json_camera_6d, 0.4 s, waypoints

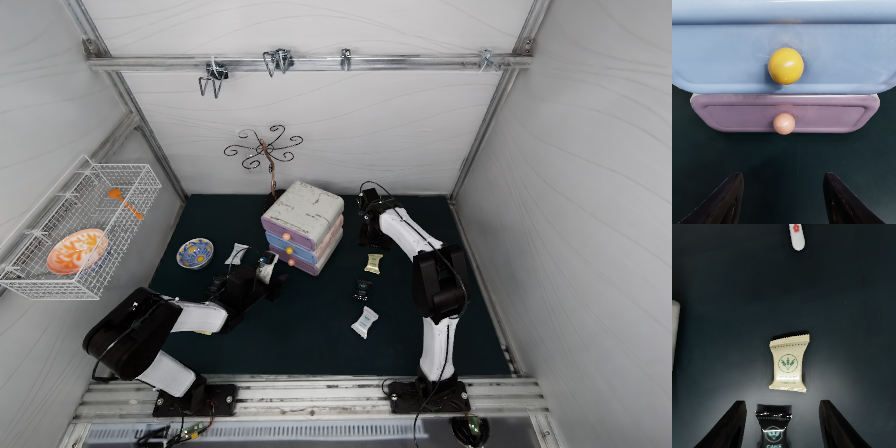R 128 69 950, 6 40 92, 98 17 -14, 56. L -188 160 924, 41 -30 86, 88 36 -29, 55. Camera 892, 0 -63 -77
{"right": {"position": [0.128, 0.069, 0.950], "rotation": [0.210, -0.902, 0.377, 0.976, 0.169, -0.140], "gripper": 0.056}, "left": {"position": [-0.188, 0.160, 0.924], "rotation": [0.226, -0.884, -0.409, 0.884, 0.362, -0.295], "gripper": 0.055}}

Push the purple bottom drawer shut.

{"done": true}
